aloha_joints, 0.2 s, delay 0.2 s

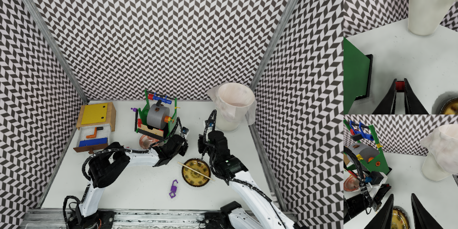R joints 23 55 41 -14 11 5, 318 -208 212, 86 15 -50, 17 -98 1, 35. L joints -54 123 74 16 -17 -9, 377 -125 63, 71 -48 -52, -57 -82 -2, 15. Camera -103 -68 887, 63 2 -78, 1 -100 -1
[-0.943, 2.154, 1.300, 0.287, -0.297, -0.154, 0.16, 0.394, 0.964, 0.711, -0.252, 0.188, 0.096, 0.36]

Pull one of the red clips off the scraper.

[-0.954, 2.214, 1.307, 0.374, -0.269, -0.150, 0.00, 0.394, 0.964, 0.711, -0.252, 0.188, 0.096, 0.38]
